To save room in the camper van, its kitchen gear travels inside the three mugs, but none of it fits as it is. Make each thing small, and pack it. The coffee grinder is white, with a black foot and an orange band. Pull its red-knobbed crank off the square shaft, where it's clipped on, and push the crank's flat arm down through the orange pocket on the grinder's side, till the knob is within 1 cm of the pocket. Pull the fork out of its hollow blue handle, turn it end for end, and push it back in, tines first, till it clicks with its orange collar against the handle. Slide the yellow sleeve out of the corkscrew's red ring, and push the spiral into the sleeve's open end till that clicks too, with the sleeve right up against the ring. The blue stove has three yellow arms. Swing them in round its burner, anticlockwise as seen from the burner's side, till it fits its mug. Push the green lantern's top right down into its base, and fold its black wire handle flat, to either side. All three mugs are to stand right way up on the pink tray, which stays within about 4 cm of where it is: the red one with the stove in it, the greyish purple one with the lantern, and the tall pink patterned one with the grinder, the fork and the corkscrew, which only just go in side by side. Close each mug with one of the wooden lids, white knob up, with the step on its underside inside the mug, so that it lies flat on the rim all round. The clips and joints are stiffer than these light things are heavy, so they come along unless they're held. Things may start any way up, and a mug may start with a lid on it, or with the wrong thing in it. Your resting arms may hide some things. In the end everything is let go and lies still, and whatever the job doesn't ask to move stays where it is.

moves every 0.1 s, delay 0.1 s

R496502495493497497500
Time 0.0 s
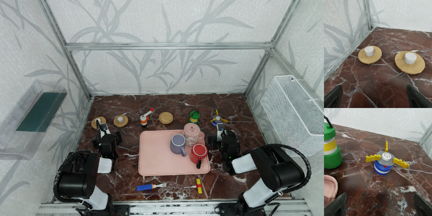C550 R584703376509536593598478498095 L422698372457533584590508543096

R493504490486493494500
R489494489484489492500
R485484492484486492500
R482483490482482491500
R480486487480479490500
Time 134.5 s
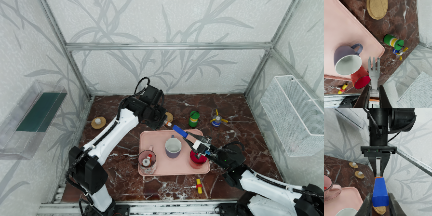C550 R527654343420487558555446564022 L506660365546583531552446566015

R503501498 L505503497
R502501500 L504503497
R502501501 L503503497
L503502497
R502499501 L503501497
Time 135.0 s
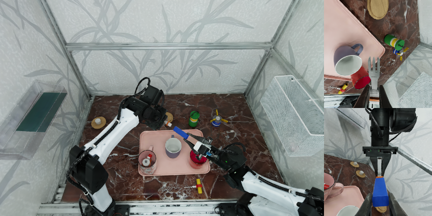C550 R527654342419488558554446565022 L506661365546583531552447567015

L502501498
hold
hold
hold
hold
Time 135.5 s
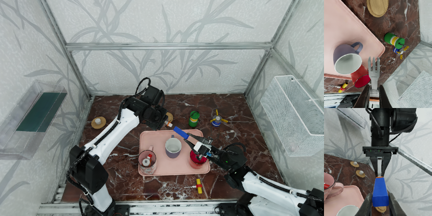C550 R527654342419488558554445564022 L507661364547583530552447566015

hold
hold
hold
hold
hold
hold
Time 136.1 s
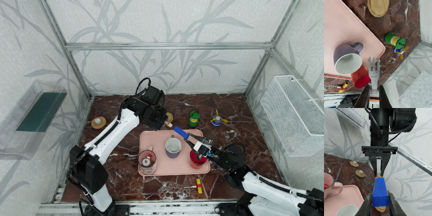C550 R527654342420488558554445564022 L507661364547583529552447567015

R502490492503499506490 L492502506507512506490
R505480484506498512490 L484503512514525512490
R493481482505496514490 L482501511522539518490
R481483485503494515490 L480497509527548522490
R469487489501493513490 L485489502531555524490
R466489493499494513490 L488484499534559525490
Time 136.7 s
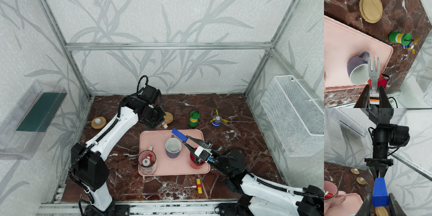C550 R524653337418480554555448565022 L502664367544586528578449535015

R478483496500496511490 L487484497534561527490
R492471499504499513490 L486483496535562528490
R502470501504501511490 L486479494535563528490
R502478501503500508490 L486477493535564528490
R500484501502500506490 L486474491535565528490
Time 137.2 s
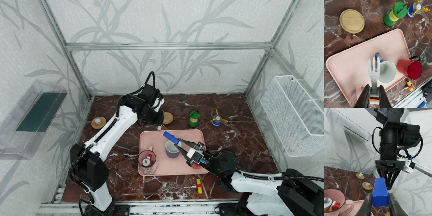C550 R516654336417477551555452568022 L499664365539588527587475456015

R500485501502499506490 L486472489535565528490
R500487501501500505490 L486470487534565528490
R499493500 L487468485533566528490
R499499500 L488468485532564526490
L488469485530561526490
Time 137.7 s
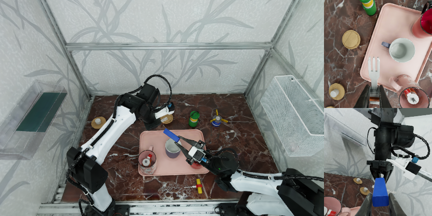C550 R517649336419472551558454567022 L496660363532590530530520407015

R499502500 L488470485527556524490
R499502500 L489470485525551522490
R499502500 L488471486522545519490
R499502500 L487472486519540517490
R499502500 L490475489515528512490
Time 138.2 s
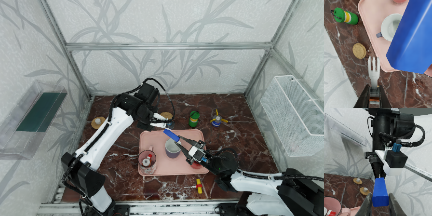C550 R517649336419472551558454567022 L493655359529590533463542417015

L492479492510518507490
L494483493507510503490
L495484494505505501490
L495484495505503500490
L495484495505502500490
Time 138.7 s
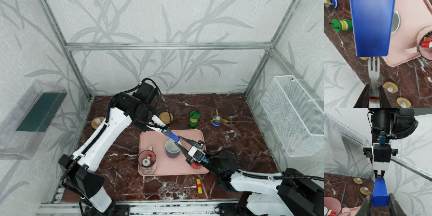C550 R516649336419472551558454567022 L492653358528590533445544429015

L496485496504501499490
L498489497
L499496499
hold
L500503501
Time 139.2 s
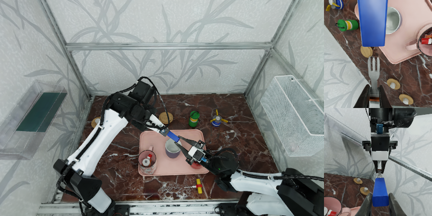C550 R516649336419472551558454567022 L491648357530588537444548432015

L501503501
L501503501
L501503501
L501503501
L501503501
L501502501
L501502501
L501502501
L503503500499501500490
L506505498498502499490
L508505497498503499490
L507504497498502499490
L505504498498502499490
L504503499
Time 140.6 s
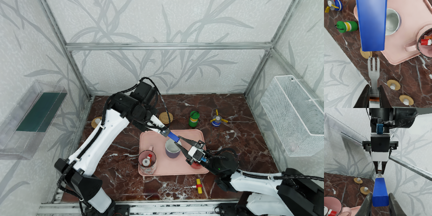C550 R516650336418472551558454568022 L492649356530588536443547432015

L503503499
L503502498
L503502498
L503502498
L502502499
L502502499
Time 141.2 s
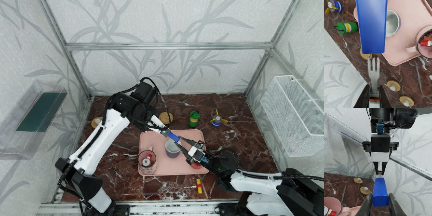C550 R516650336418472551558454568022 L493649356531588535443547432015

hold
hold
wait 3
L500500500
L500501499501499500490
L501500497
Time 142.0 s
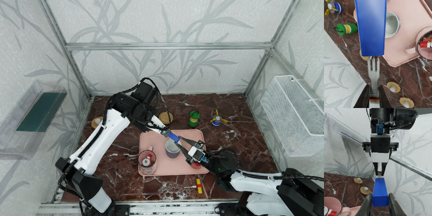C550 R516650336418472551558454568022 L493650356531589534443546432015

L503499496
L504494496
L504493498
L504493497
L506492495
